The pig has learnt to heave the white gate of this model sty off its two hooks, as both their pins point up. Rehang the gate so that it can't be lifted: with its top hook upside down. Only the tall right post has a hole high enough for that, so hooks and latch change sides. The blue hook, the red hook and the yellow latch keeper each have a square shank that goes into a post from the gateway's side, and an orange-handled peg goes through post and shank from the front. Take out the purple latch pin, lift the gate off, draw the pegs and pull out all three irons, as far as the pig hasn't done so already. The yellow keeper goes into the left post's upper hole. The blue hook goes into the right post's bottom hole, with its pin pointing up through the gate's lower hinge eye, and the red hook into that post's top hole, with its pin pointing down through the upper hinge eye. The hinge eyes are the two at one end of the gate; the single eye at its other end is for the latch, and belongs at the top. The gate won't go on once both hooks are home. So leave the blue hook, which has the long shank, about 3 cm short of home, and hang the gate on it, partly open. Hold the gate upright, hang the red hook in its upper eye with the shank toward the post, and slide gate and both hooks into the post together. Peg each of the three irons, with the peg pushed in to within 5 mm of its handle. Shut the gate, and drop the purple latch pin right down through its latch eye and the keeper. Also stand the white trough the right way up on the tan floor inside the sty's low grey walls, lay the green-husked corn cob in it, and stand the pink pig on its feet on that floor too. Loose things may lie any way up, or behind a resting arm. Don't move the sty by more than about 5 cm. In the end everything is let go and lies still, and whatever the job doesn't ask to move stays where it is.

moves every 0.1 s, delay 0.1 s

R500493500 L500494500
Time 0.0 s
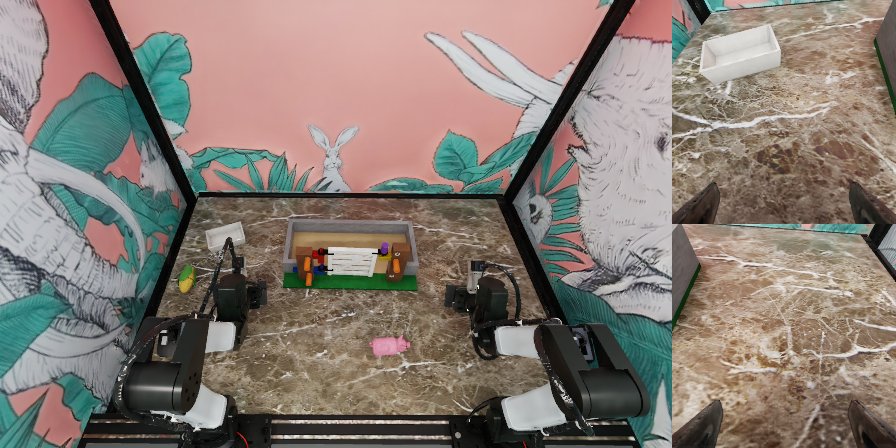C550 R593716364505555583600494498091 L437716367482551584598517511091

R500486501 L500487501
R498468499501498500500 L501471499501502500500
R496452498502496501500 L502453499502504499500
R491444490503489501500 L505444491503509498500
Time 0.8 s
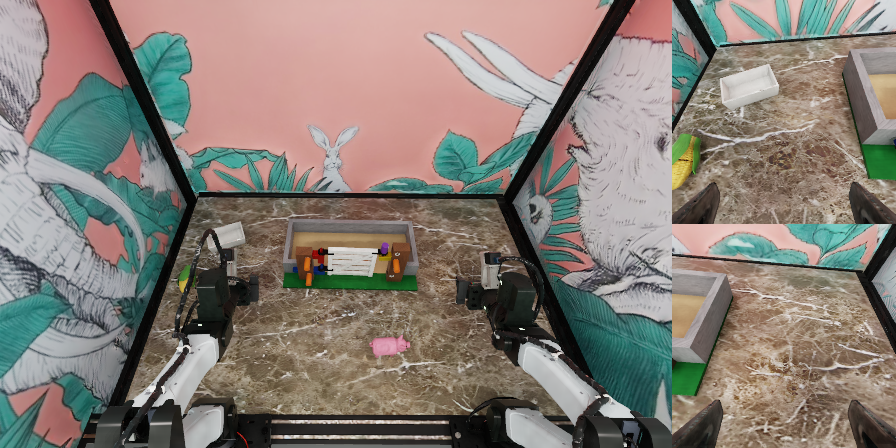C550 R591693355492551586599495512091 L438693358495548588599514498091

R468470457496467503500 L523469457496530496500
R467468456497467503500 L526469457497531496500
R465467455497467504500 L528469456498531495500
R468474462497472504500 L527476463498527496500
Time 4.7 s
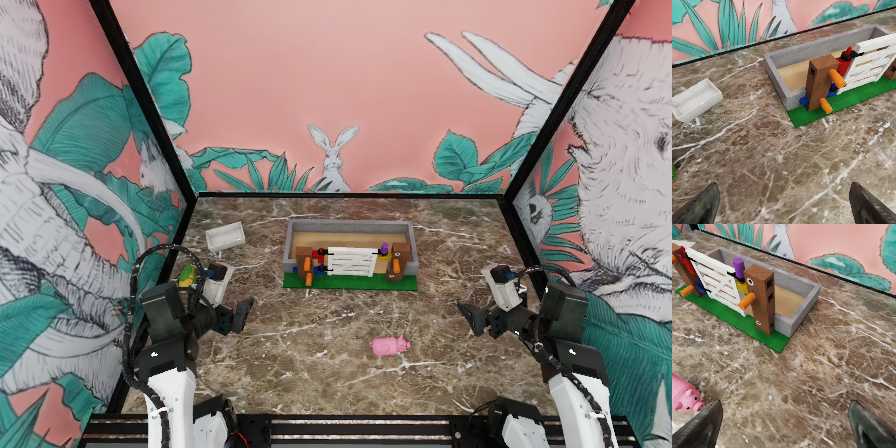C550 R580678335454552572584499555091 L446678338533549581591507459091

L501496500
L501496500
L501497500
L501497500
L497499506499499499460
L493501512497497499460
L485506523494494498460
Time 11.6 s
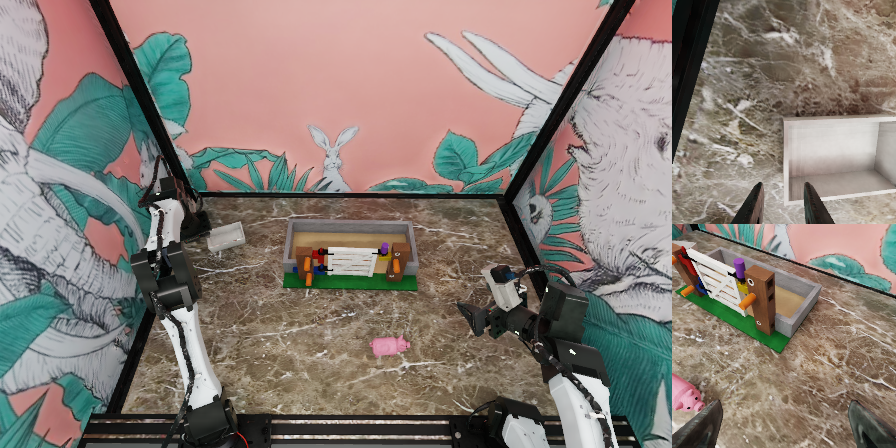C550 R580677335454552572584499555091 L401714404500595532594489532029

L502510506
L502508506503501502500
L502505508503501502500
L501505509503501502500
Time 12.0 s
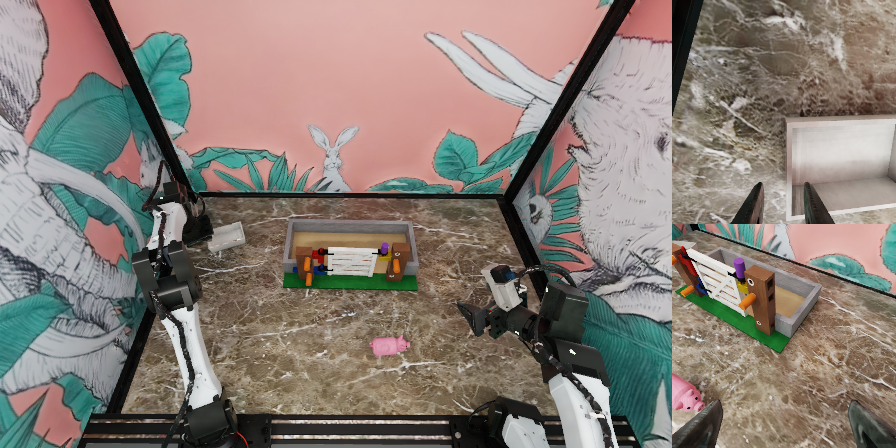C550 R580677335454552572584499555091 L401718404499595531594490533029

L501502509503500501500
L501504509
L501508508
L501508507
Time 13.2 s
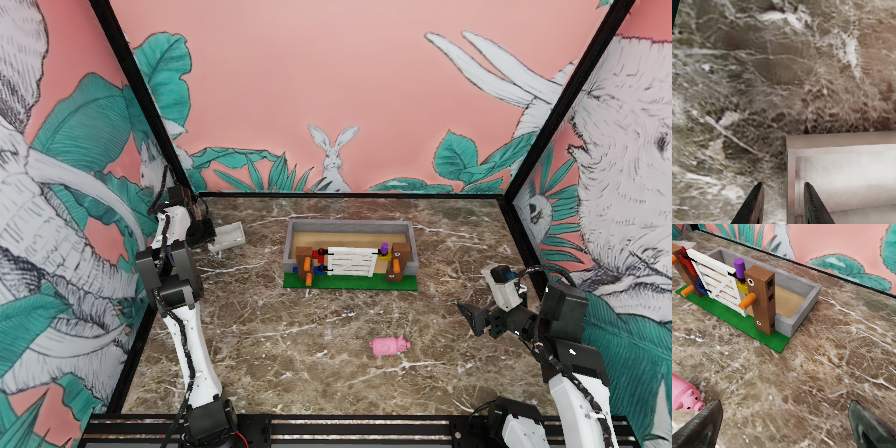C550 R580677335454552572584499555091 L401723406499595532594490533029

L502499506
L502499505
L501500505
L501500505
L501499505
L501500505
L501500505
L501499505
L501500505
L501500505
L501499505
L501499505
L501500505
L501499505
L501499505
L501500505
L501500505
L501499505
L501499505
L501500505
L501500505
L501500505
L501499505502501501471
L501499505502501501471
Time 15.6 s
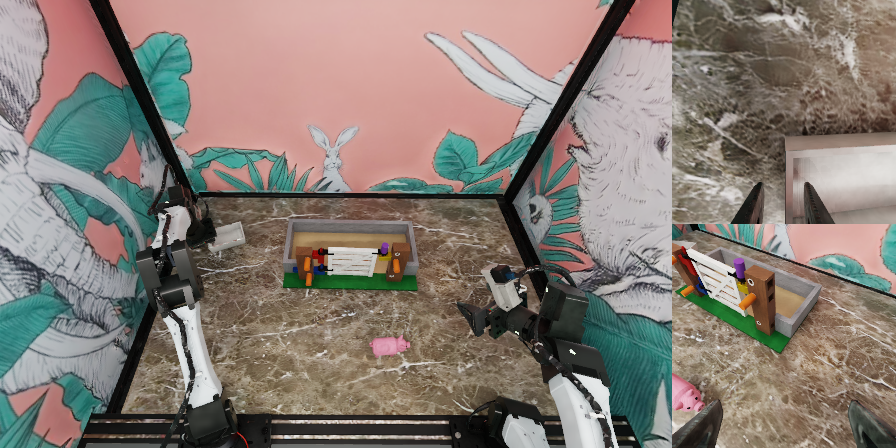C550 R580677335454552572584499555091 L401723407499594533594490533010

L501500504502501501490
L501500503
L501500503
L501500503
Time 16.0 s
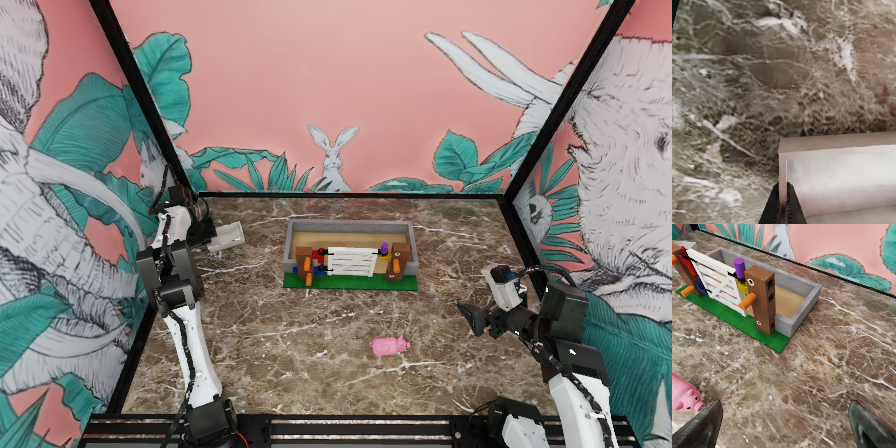C550 R580677335454552572584499555091 L401723407498594533594490533004

L501500503
L501500503
L501500503
L501500503
L501500503
L501500503
L501500503
L501500503
L500495503
L501490503
L504478502
L508466501
L521454498501502500497
L531444496502503500497
L538440493503503500497
L540437492504502501497
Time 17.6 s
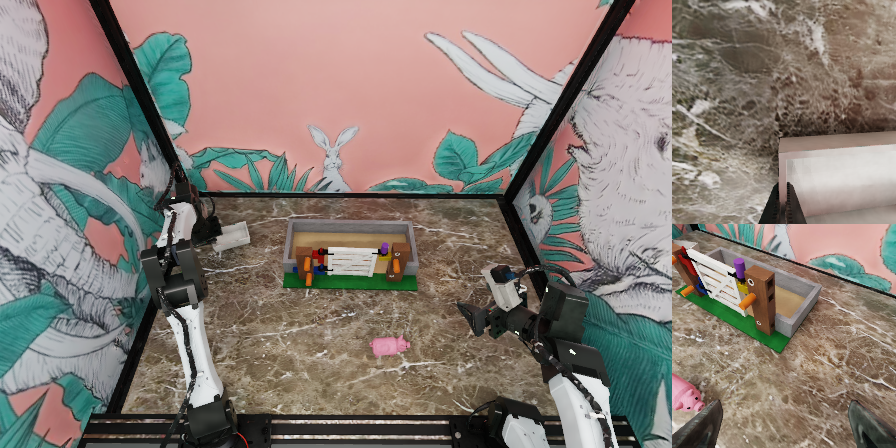C550 R580677335454552572584499555091 L410718406500595530595491529004

L538442489504502500497
L537452487503501500497
L537460486501502500497
L537464487501502500497
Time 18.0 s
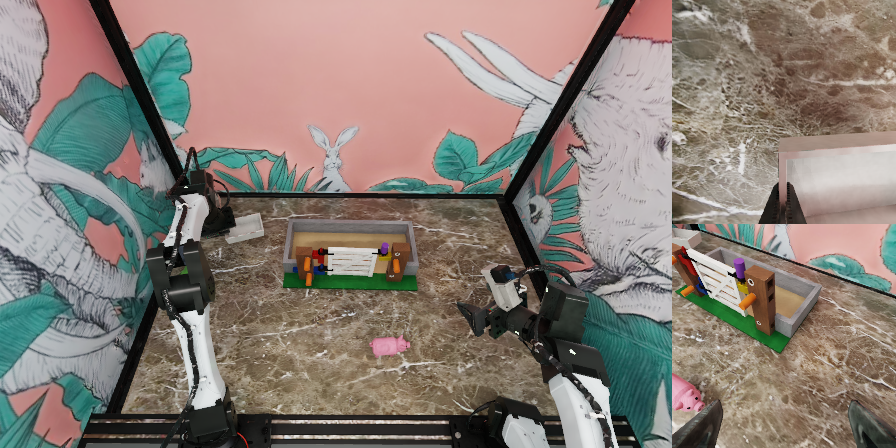C550 R580677335454552572584499555091 L423707404501595532596491525004

L539465491502503499497
L541467493502504499497
L540469495502504499497
L541471497502505499497
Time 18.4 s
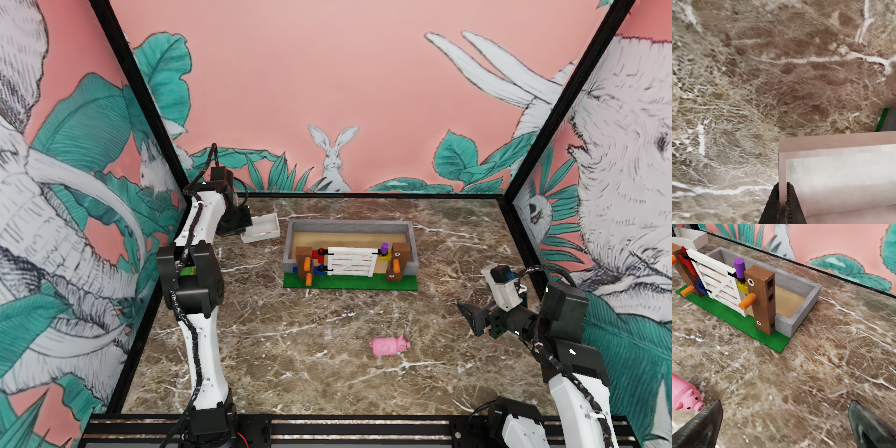C550 R580677335454552572584499555091 L437704402503595530598491519004

L541471500503506499497
L541470503504506499497
L542474504504506499497
L542480503502506499497
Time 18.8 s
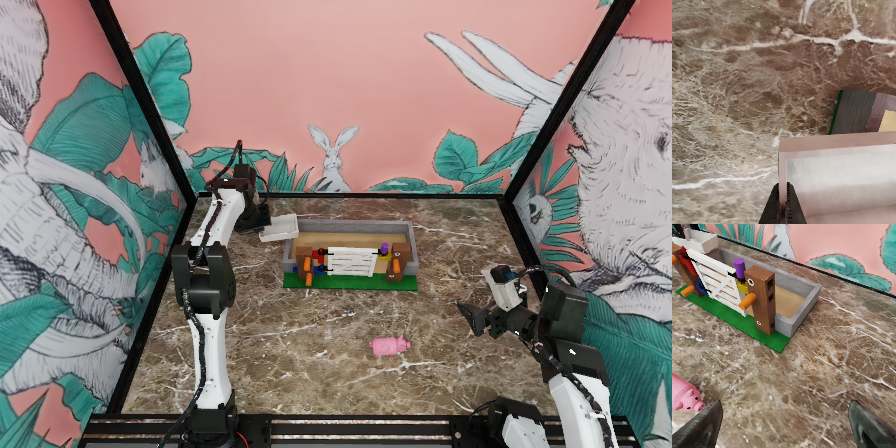C550 R580677335454552572584499555091 L451701403506595531599490511004

L541487502501506499497
L540497500500506500497
L539505496499506500497
L537507496499506500497
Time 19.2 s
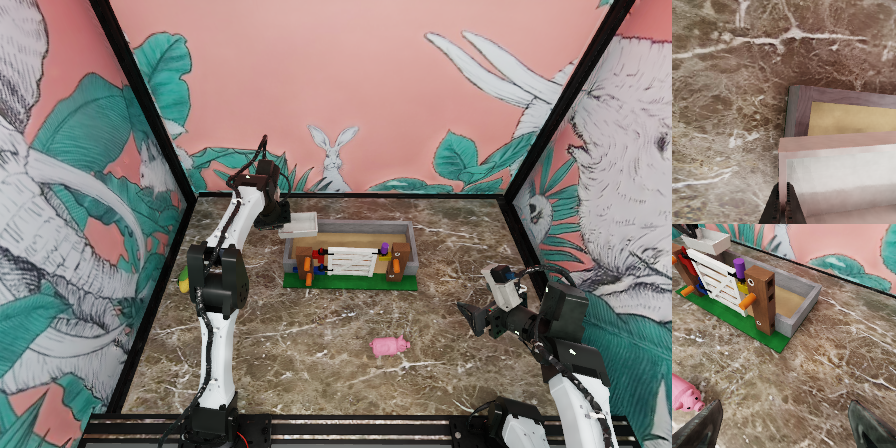C550 R580677335454552572584499555091 L466700403509595531599490502004

L534511496499505499497
L529514497500504499497
L524516498500503499497
L518512499
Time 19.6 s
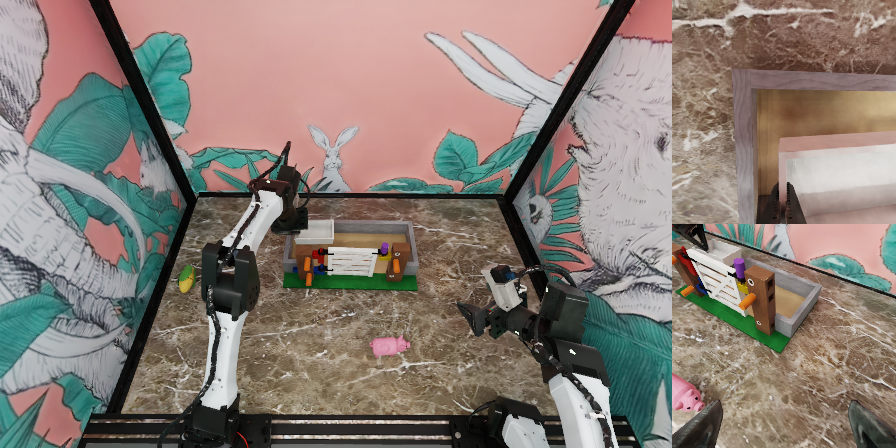C550 R580677335454552572584499555091 L477705400511595528599490496004

L513510502
L509509503502500499497
L506509502
L506507502501501499497
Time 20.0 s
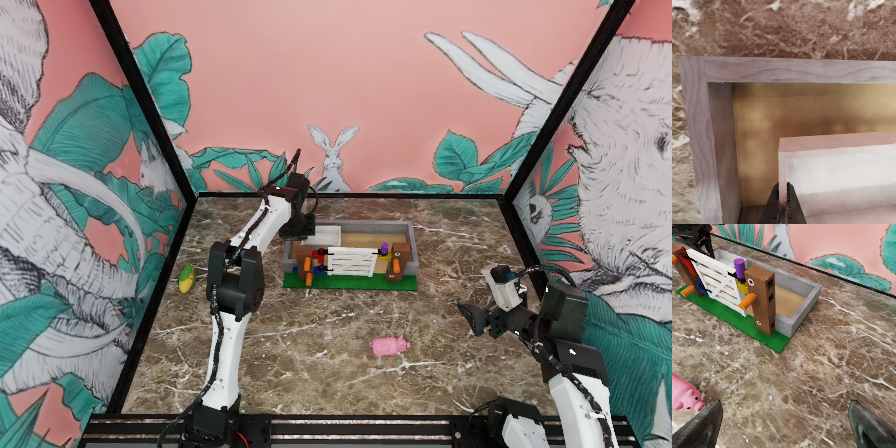C550 R580677335454552572584499555091 L480710399511595528599490494004

L506504503
L506502503
L504504502
L503506501
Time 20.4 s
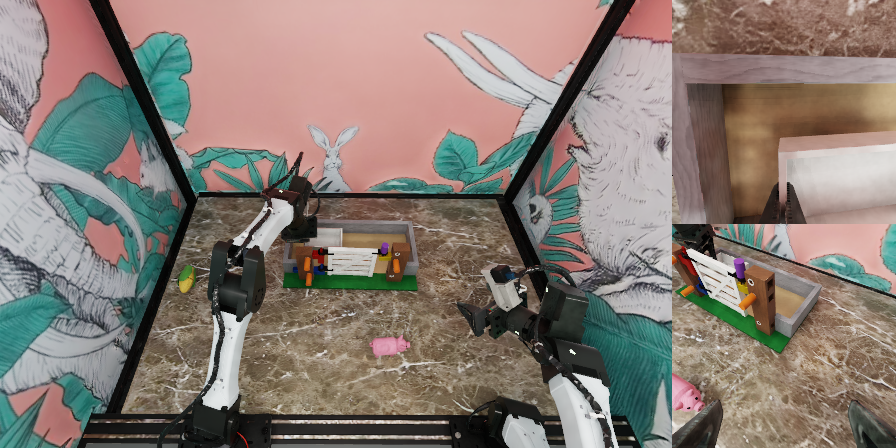C550 R580677335454552572584499555091 L482712400512595528599490493004

L502505501
L502502502
L502500503
L501499502
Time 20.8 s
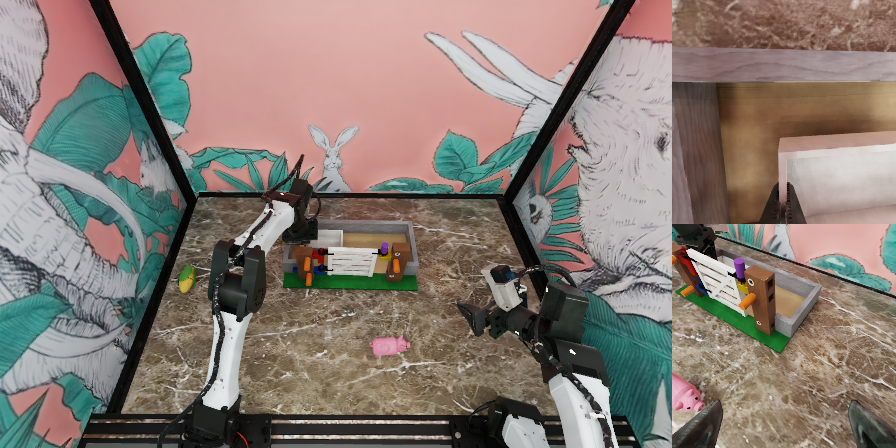C550 R580677335454552572584499555091 L482713399512595528599490493004

L501499501
L501499501
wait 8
L500498501
L500498501
L500498501
L500498501
L500498501
L500498501
L500498501
L500498501
L500498501
L500498501
L500498501
hold
hold
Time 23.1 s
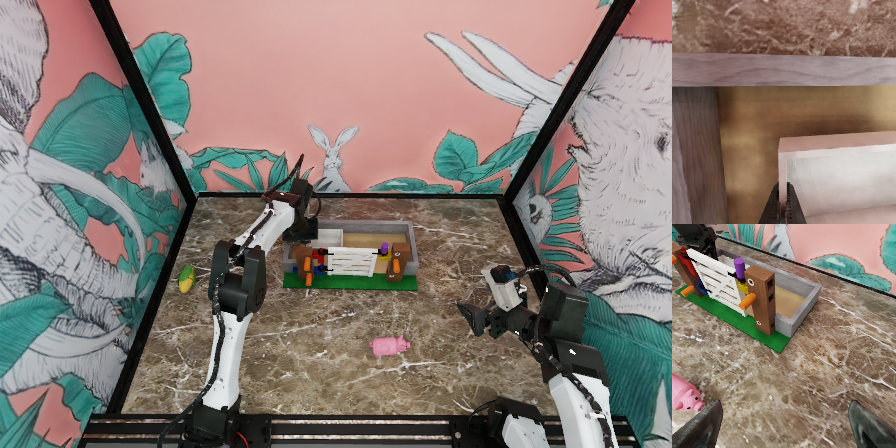C550 R580677335454552572584499555091 L482713400512595529599489494004

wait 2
L500501499
L500503499
L500506499500500499497
L501509500
L501510499
L501513498500500498497
L500516497
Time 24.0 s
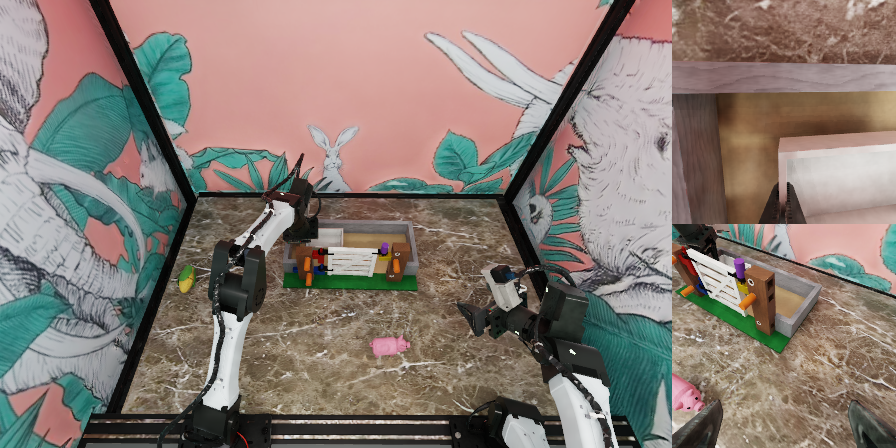C550 R580677335454552572584499555091 L482714401512595530599489493004

L501514498
L502511500
L502512500
L502514498
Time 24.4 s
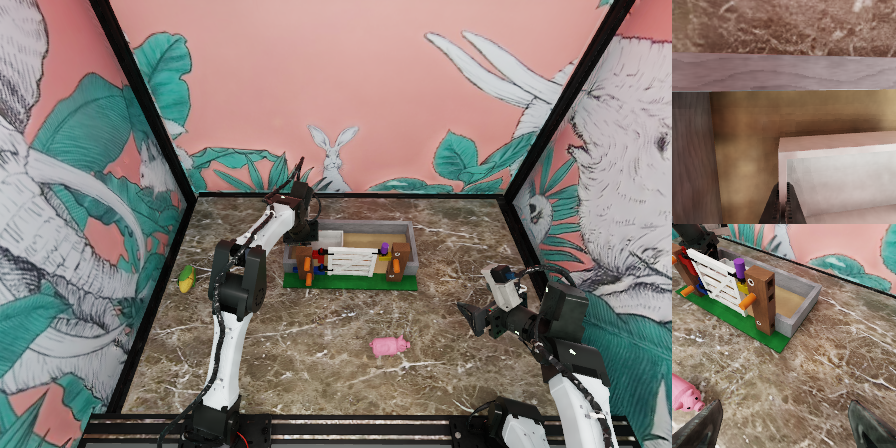C550 R580677335454552572584499555091 L483716401513594530599489493004

L501515497
L501513497
L501510497
L501509497
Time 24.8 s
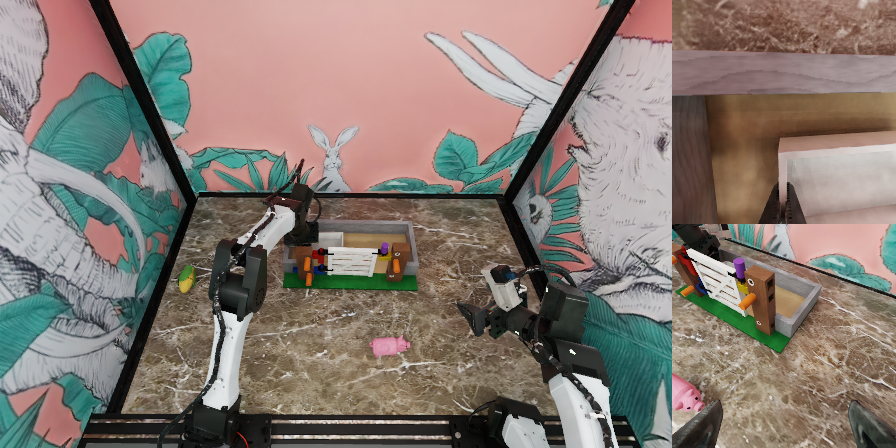C550 R580677335454552572584499555091 L483718401513594530599489493004

L501508497
L501508497
L501508496
L501508496
L500508496
L500508496
L500508496
L501508496
L501508496
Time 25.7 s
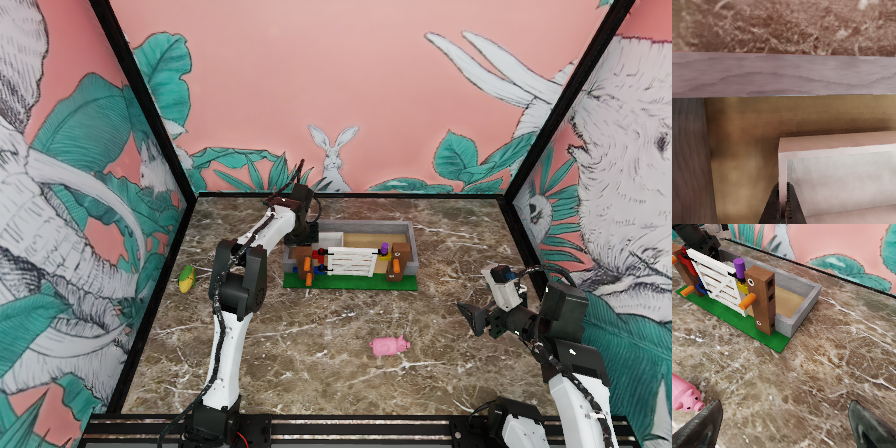C550 R580677335454552572584499555091 L483719401513594530599489493004

L501505497
L501504498
L501504498
L501504498
L501504498
L500504498
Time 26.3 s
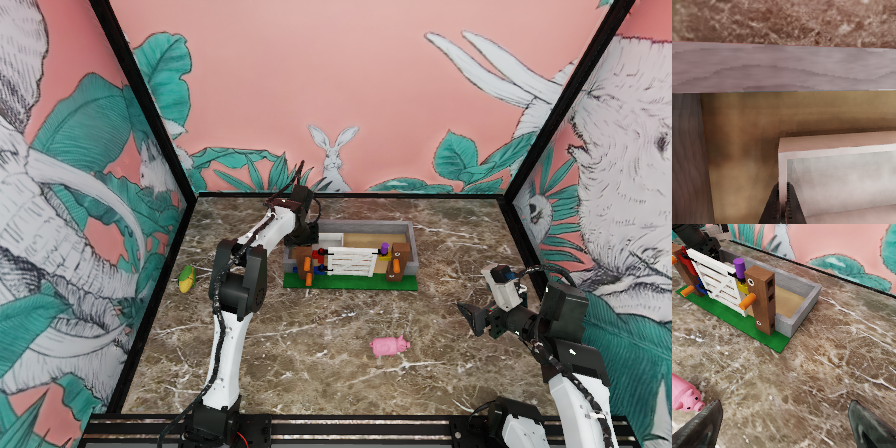C550 R580677335454552572584499555091 L483719400513594530599488493004

L500503498
L500502499
L501502498
L501502499
L501502499
L500502499
L500502499
L500502499
L500501499500500500537
L500500500500500500537
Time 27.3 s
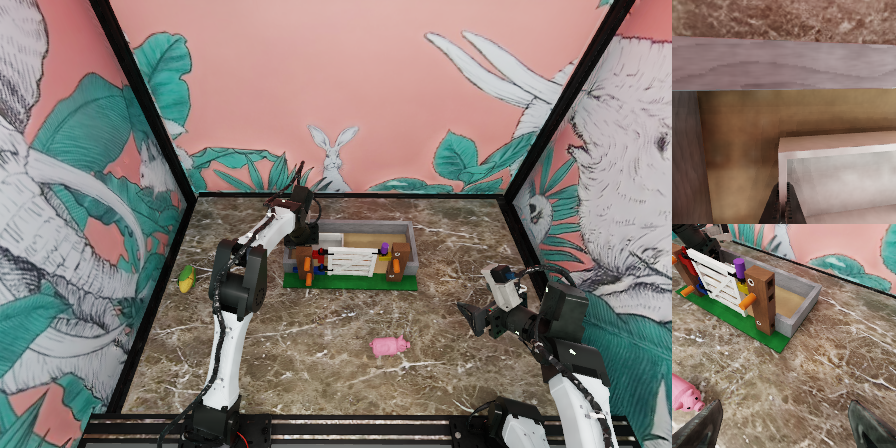C550 R580677335454552572584499555091 L483719400514594530599488493015

L500500500500500500524
hold
L499496498
L498492498
L497482495
L496472493
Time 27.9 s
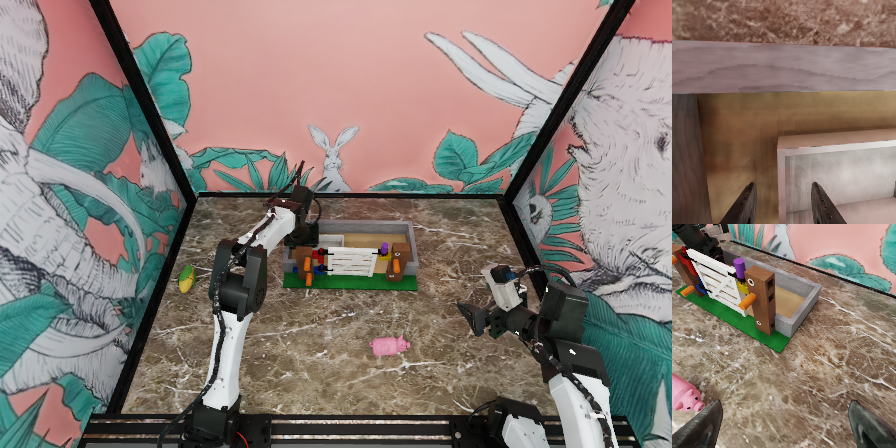C550 R580677335454552572584499555091 L483719400514594530599488493039

L494460491
L492447492
L486434492503500501500
L479427490504500502500
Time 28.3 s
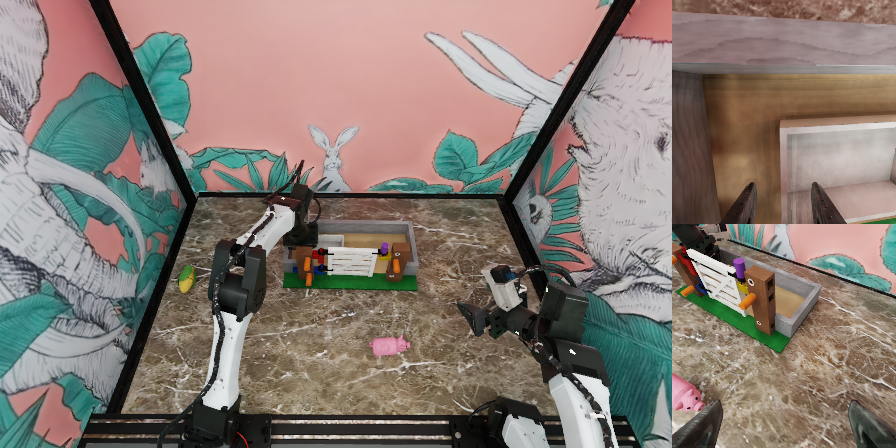C550 R580677335454552572584499555091 L482714398513595527599488494039

L465429485504500504500
L453436479502501507500
L447453476501502509500
L447467474501502510500
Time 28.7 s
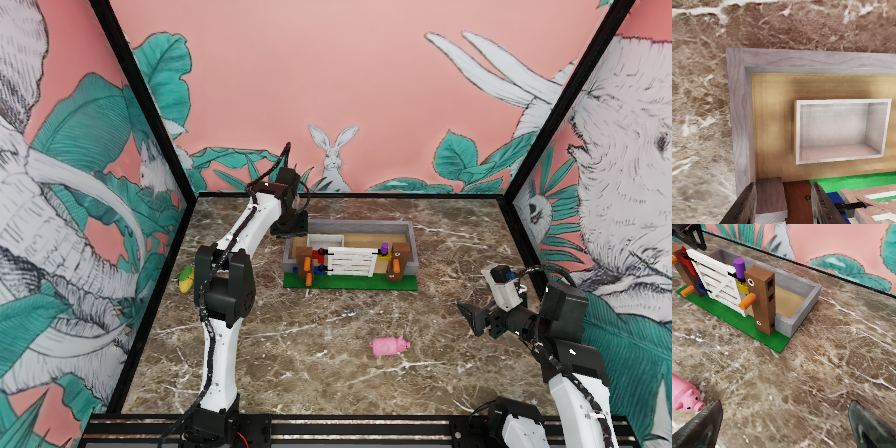C550 R580677335454552572584499555091 L472697395511595530599490495039

L450479473501503511500
L452488472500503511500
L452491475501504511500
L451491478503503510500
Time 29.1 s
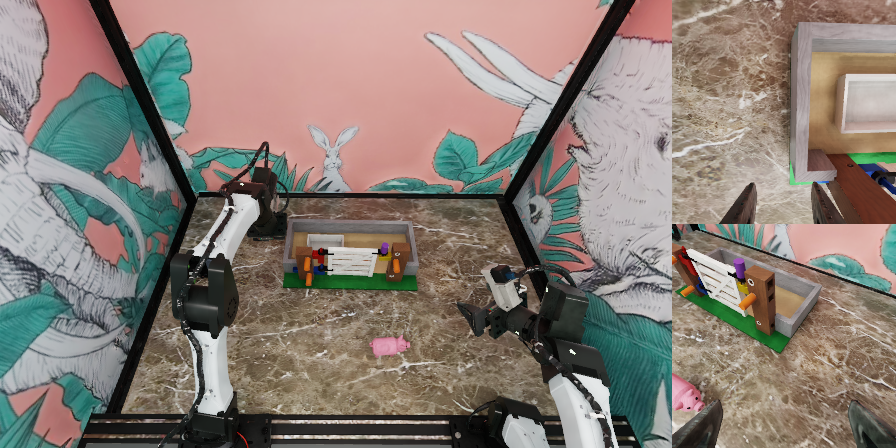C550 R580677335454552572584499555091 L458696387504596527600497494039

L462489486504503509500
L463487488505503509500
L462488488505504509500
L456491482504504510500
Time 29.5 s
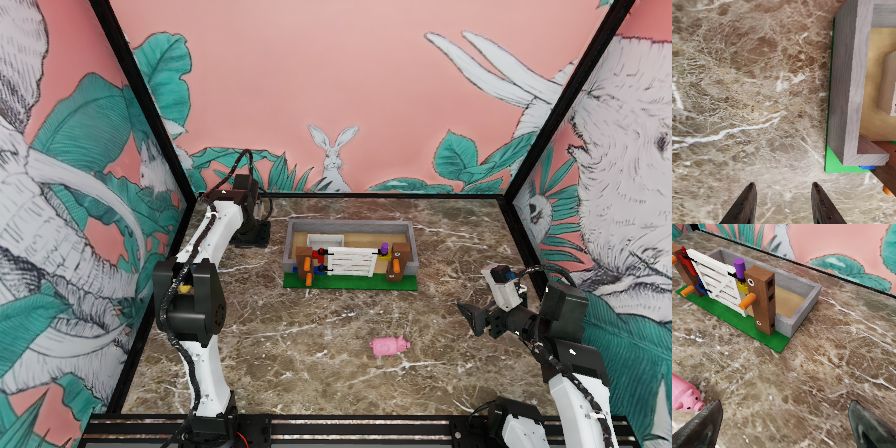C550 R580677335454552572584499555091 L447697382499596528600503492039

L461489485504503509500
L462489487505503509500
L462490487505503509500
L456493483504503510500
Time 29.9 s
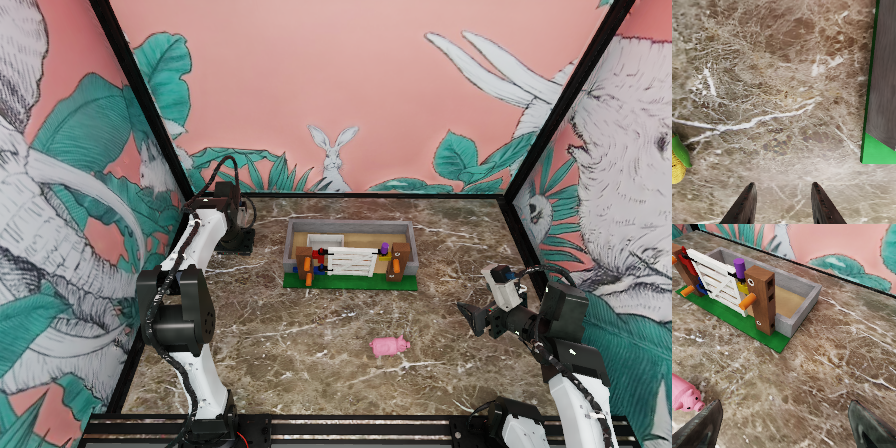C550 R580677335454552572584499555091 L436698377494596528599509491039

L462492487504502509500
L463494488504503509500
L462497490504504509500
L456500487503503510500
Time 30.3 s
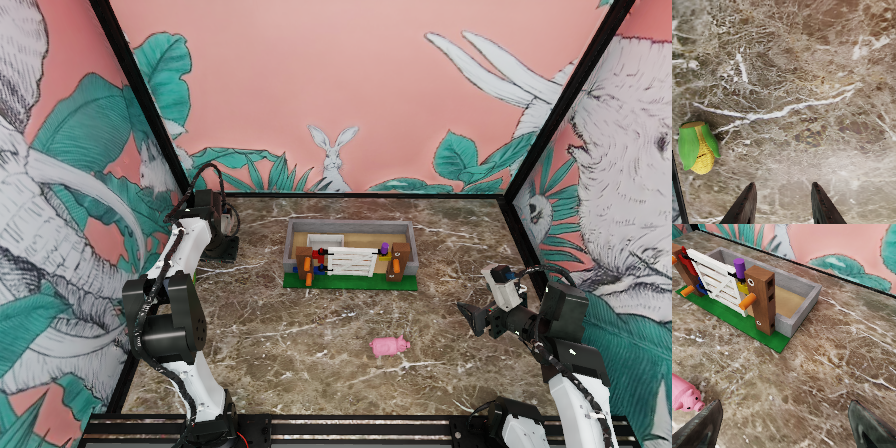C550 R580677335454552572584499555091 L424700373490595529599514491039

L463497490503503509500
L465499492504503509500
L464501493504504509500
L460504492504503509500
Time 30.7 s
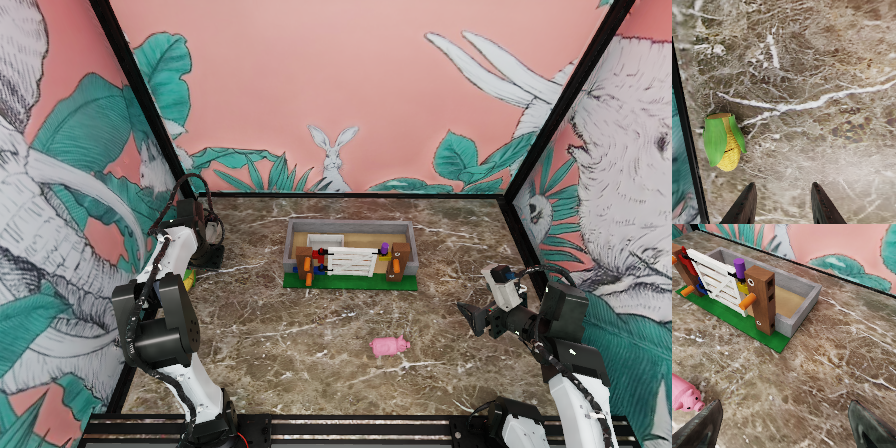C550 R580677335454552572584499555091 L414704370485594529598518490039

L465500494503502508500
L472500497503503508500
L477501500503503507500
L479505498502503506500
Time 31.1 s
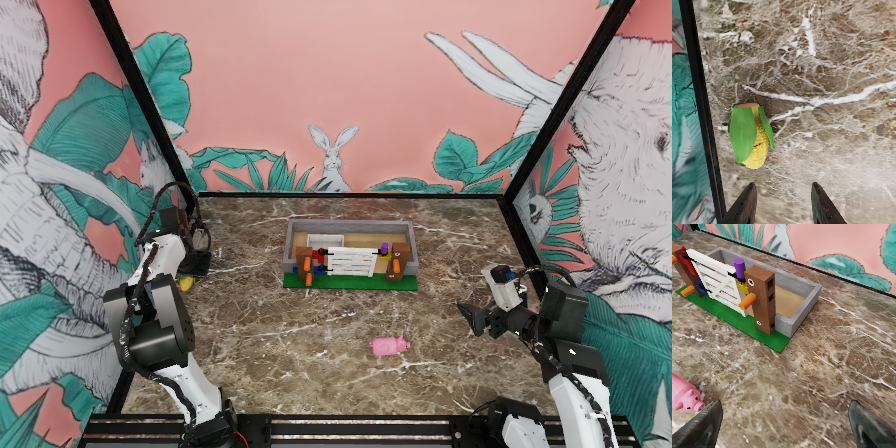C550 R580677335454552572584499555091 L405707368481593531597523490039

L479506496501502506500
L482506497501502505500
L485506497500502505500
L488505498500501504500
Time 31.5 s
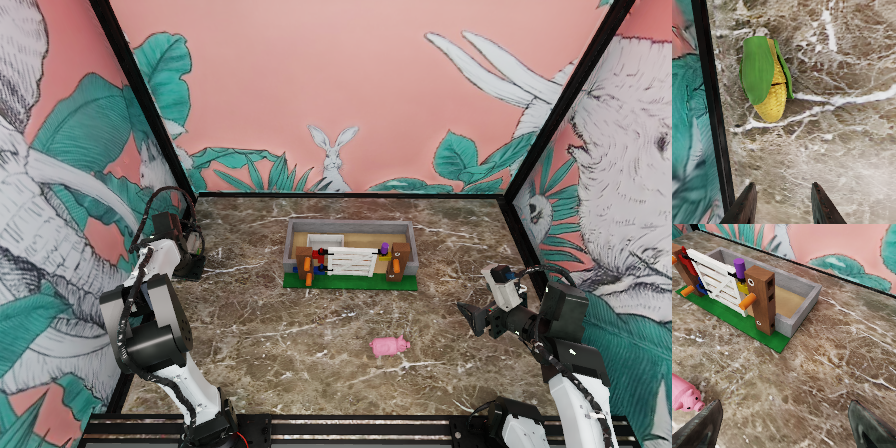C550 R580677335454552572584499555091 L400709368479592533596526489039

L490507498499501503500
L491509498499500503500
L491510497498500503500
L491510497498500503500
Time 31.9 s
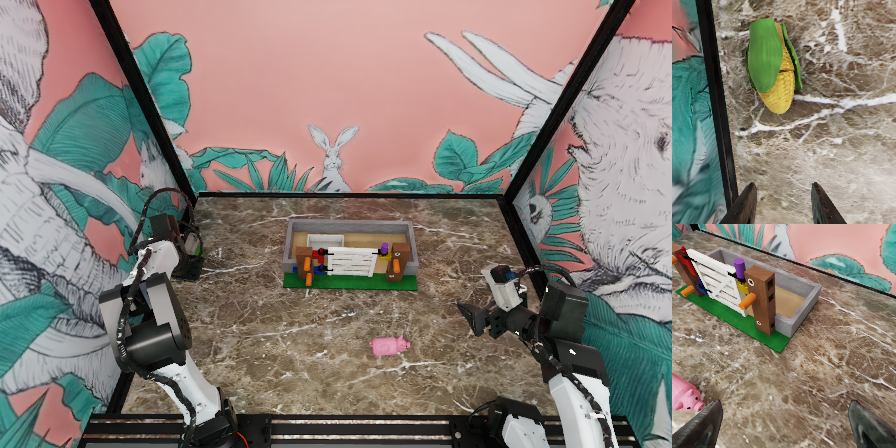C550 R580677335454552572584499555091 L399710368479592534596526489039

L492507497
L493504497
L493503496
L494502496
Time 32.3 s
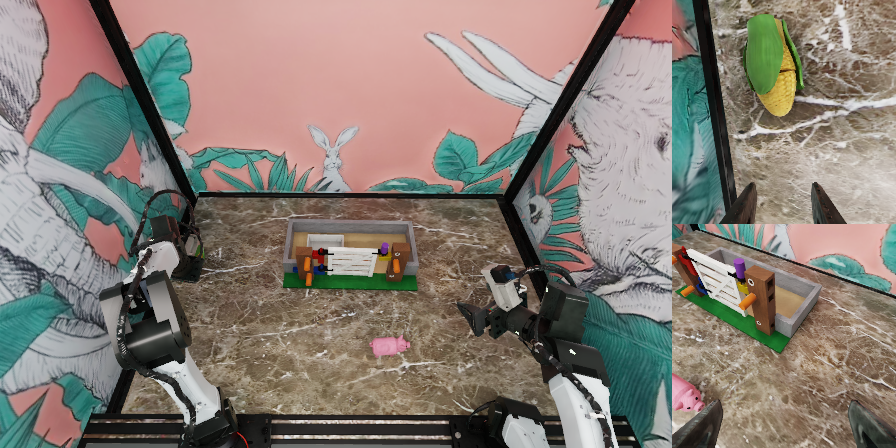C550 R580677335454552572584499555091 L398711369478592534596527488039

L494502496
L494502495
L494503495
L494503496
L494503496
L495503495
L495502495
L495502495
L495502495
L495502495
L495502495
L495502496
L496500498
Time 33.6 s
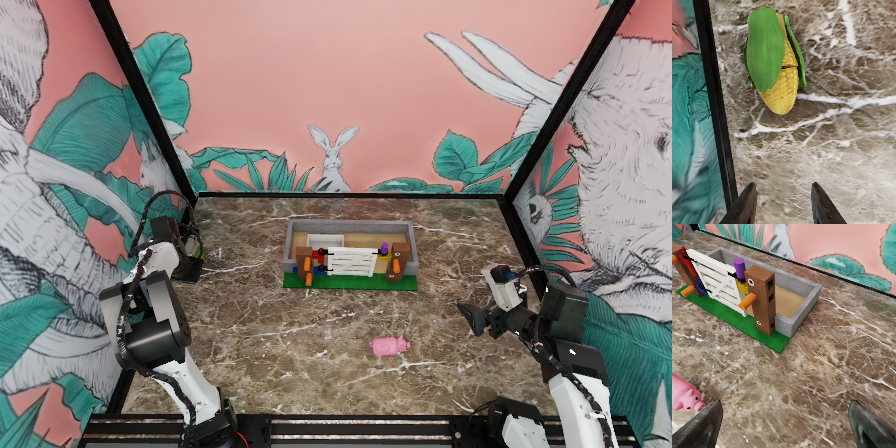C550 R580677335454552572584499555091 L397712368477592533595528488039

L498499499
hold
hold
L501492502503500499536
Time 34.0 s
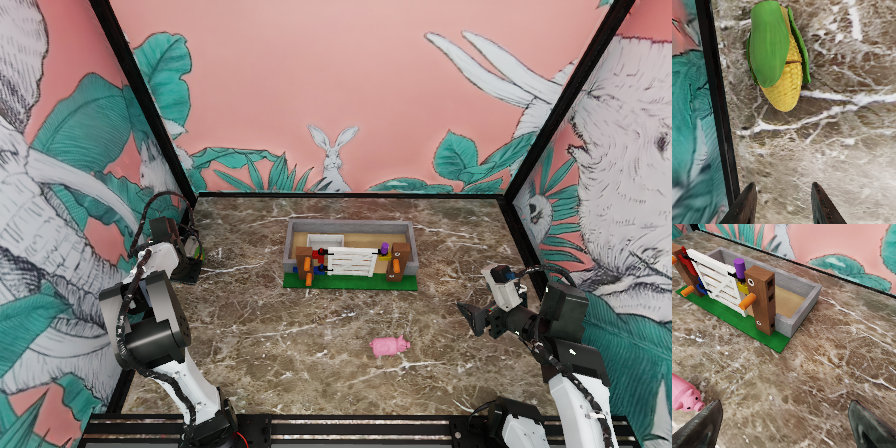C550 R580677335454552572584499555091 L397712367477592532595528488039

L503485503505500498536
L508466507512500496519
L513448511518500495500
L519433513524500493500
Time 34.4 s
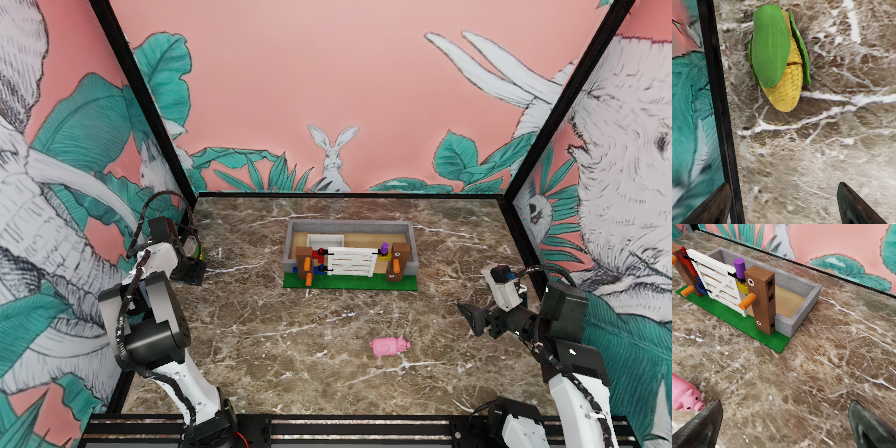C550 R580677335454552572584499555091 L397708368478590537595528490074

L522430512527499491500
L523441509527500489500
L522452508527500488500
L520460508528500488500
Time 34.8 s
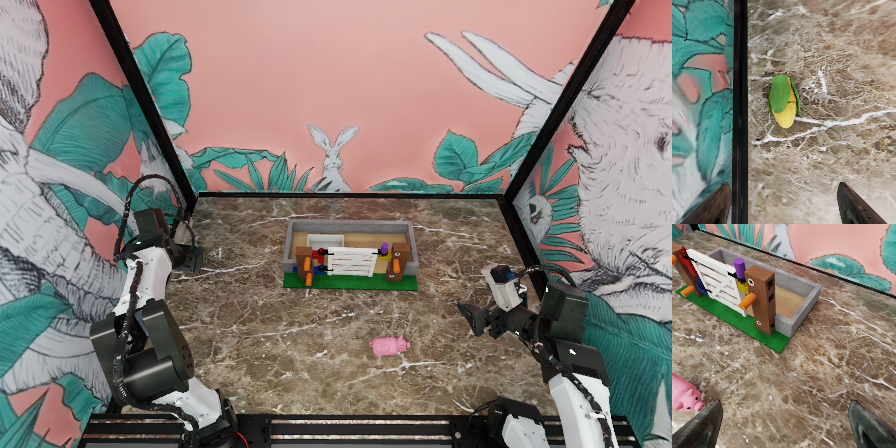C550 R580677335454552572584499555091 L403691370483580558597523497074

L519460510529501489500
L516461513530501490500
L514460515531501491500
L506475518528501493500
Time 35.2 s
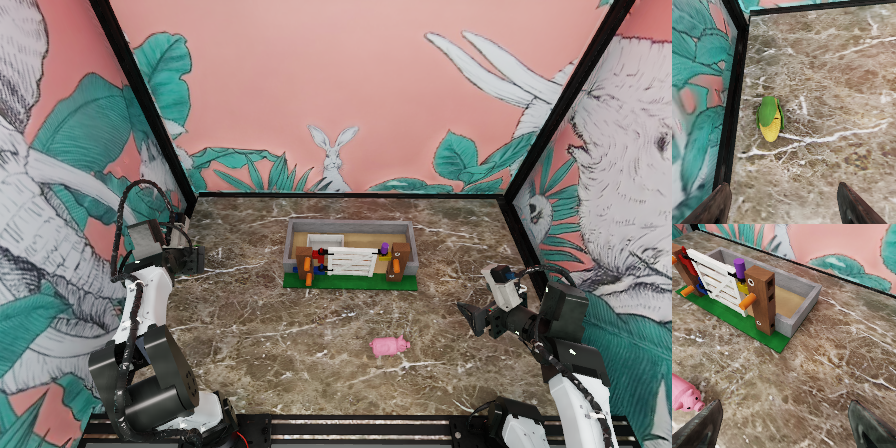C550 R580677335454552572584499555091 L407686371489567573599514502074

L500489521525502494500
L493503523520502496500
L489512524516503498500
L489516524514503499500
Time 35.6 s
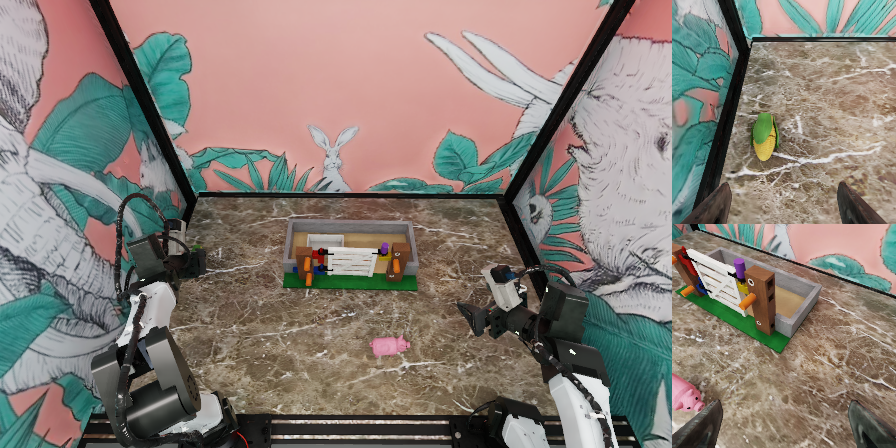C550 R580677335454552572584499555091 L406692374491557581600508505074

L488517523513503500500
L488516523513503501500
L487516523512503501500
L491505518511503501500
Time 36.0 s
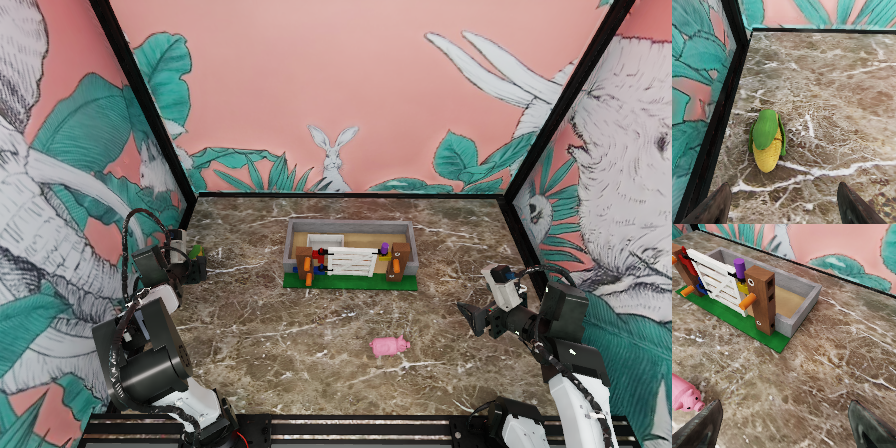C550 R580677335454552572584499555091 L401705378492555583600506505074

L493502517511503501500
L494500516511503502500
L494504515509503501500
L495507512508503500500
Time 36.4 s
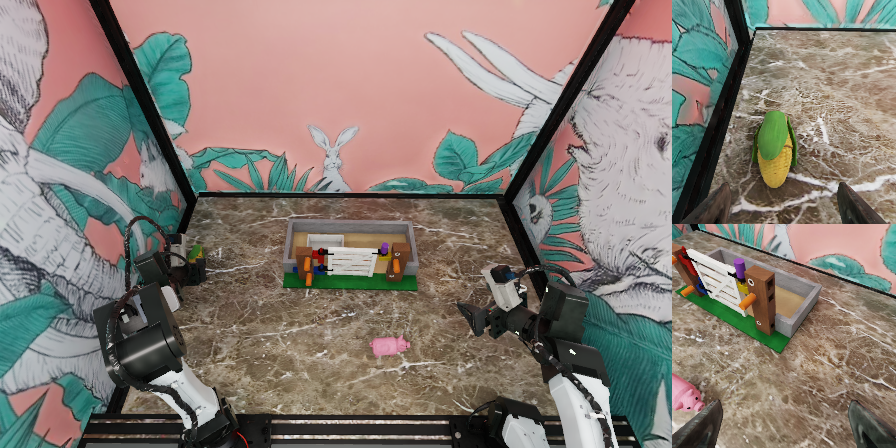C550 R580677335454552572584499555091 L398711381492552585600506505074

L496502511507503500500
L498498511508503501500
L499496510507503501500
L499496510507503501500
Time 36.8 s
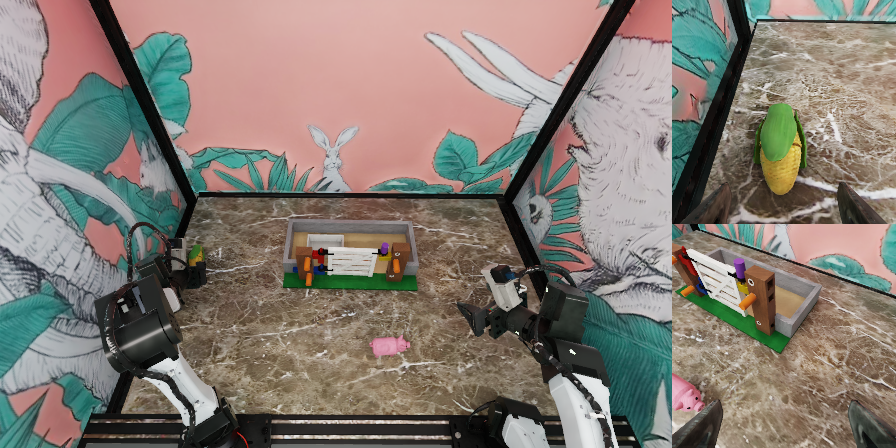C550 R580677335454552572584499555091 L397715382492550586600506505074

L499497508506502500500
L499498508506502500500
L499498508506502500500
L500495508505503500500
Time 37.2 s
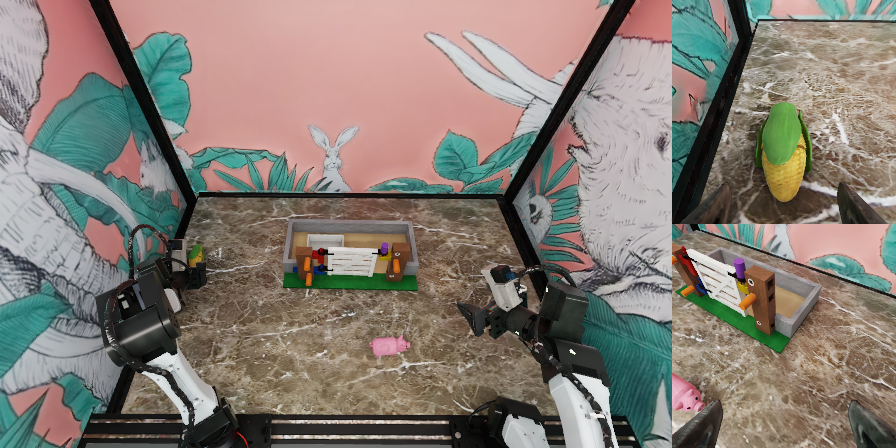C550 R580677335454552572584499555091 L396717383492549587600507506074

L501493507505503500500
L501490507505503500500
L501490507505503500500
L501490507505502500500
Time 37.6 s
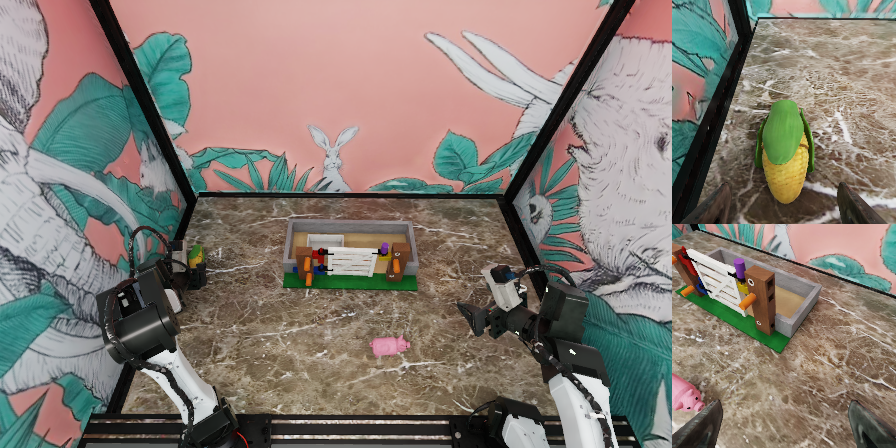C550 R580677335454552572584499555091 L396718383492549587600506506074

L501490507505502500500
L501490507505502500500
L502491506505503500500
L501491506505503500500
L501492506504502500500
L501494505503502500500
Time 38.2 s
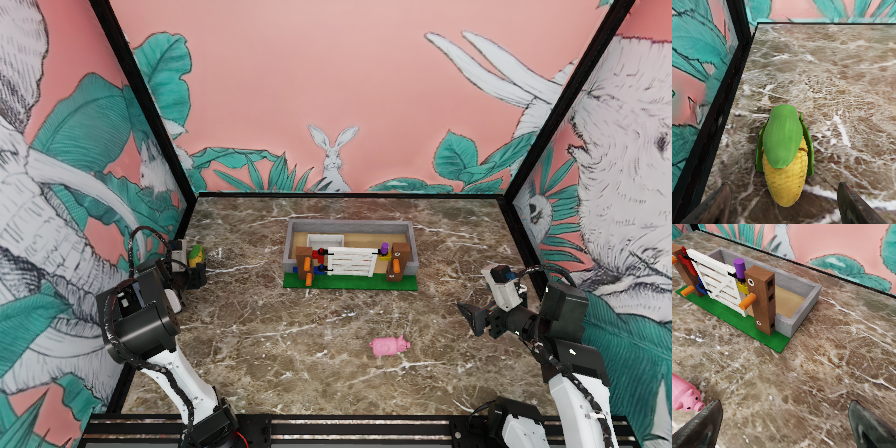C550 R580677335454552572584499555091 L396717383493548587600506505074

L501494505503502500500
L501494505503502500500
L501494505503502500500
L501494505503502500500
L501494505503501500500
L501494504
L500494504
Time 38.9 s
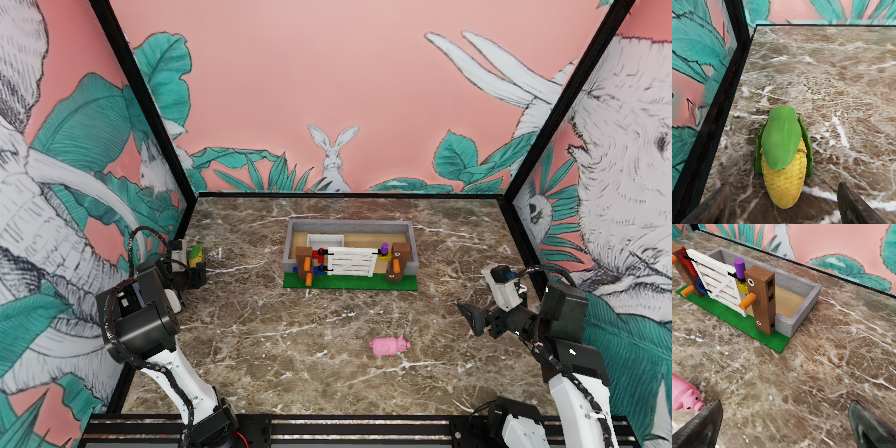C550 R580677335454552572584499555091 L396717384493547588600506504074

L501495503
L501496503
L501496503
L501496503
L501496503
L501496503
L501496503
L501497504
L501498505
L500500507
L500502509
L500500510
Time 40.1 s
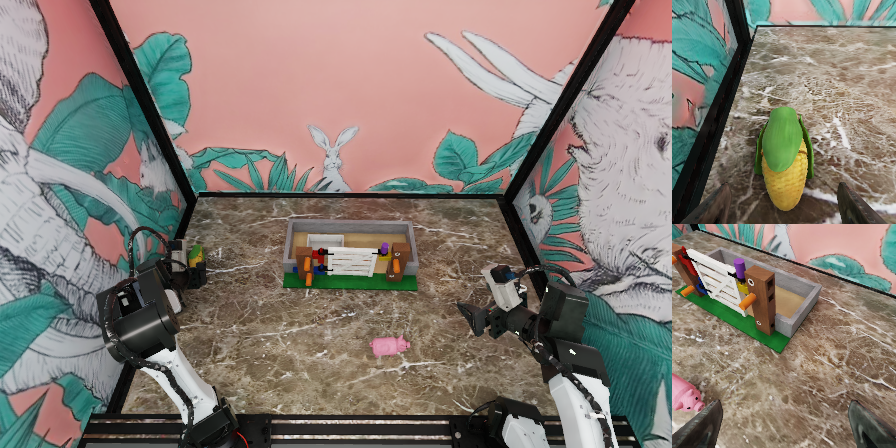C550 R580677335454552572584499555091 L396718384493547588600506505074

L499498511
L499497512
L499497512
L500498513
